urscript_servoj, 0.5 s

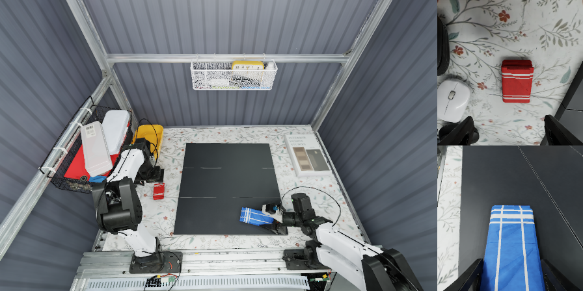R joints 14 55 6 -3 -45 -45, 155 -139 42, 23 79 -56, 96 -27 2, 61. L joints 10 99 75 -65 -4 3, 307 363 94, 0 4 -100, 12 -99 -4, 78. Camera -113 67 887, 63 -2 -78, -2 -100 1
servoj([0.2471, 0.9613, 0.0998, -0.0553, -0.7839, -0.7813]) # right
rq_move(80) # right
servoj([0.1670, 1.7287, 1.3129, -1.1416, -0.0652, 0.0609]) # left
rq_move(33) # left

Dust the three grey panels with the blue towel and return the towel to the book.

servoj([-0.1986, 1.0397, 0.2264, -0.6829, -0.9090, -1.4918]) # right
rq_move(99) # right
rq_move(31) # left
